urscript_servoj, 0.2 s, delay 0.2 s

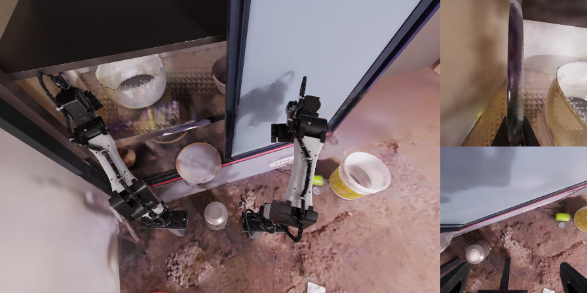R joints -13 76 99 -84 -6 -11, 272 -275 760, 49 -2 -87, -1 -100 1, 94. L joints 40 77 87 -18 4 -5, 341 498 886, 80 58 -15, 60 -80 9, 12. Camera -173 -33 1393, 52 2 -85, 3 -100 0
servoj([-0.2210, 1.3249, 1.7250, -1.4641, -0.0981, -0.1965]) # right
rq_move(0) # right
servoj([0.6979, 1.3502, 1.5179, -0.3162, 0.0614, -0.0867]) # left
rq_move(223) # left

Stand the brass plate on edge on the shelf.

servoj([0.7037, 1.3839, 1.4852, -0.1787, 0.0780, -0.1052]) # left
rq_move(255) # left
